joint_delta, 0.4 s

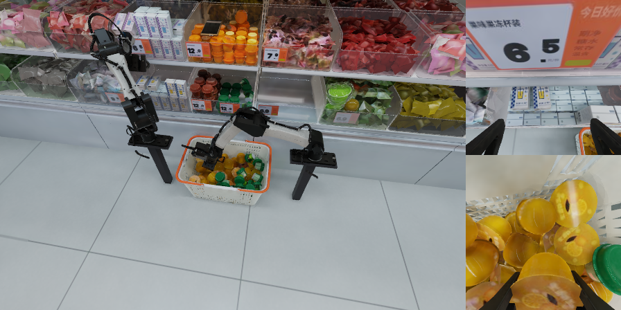R joints 90 166 110 -18 17 7, 51 127 169, 29 26 -92, 95 -20 24, 56. L joints 41 40 65 -67 34 26, 192 442 686, 83 -2 -55, -2 -100 1, 94. Camera -677 -130 1198, 62 10 -78, 15 -99 -1

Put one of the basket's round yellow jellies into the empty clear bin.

R518291331451583525497
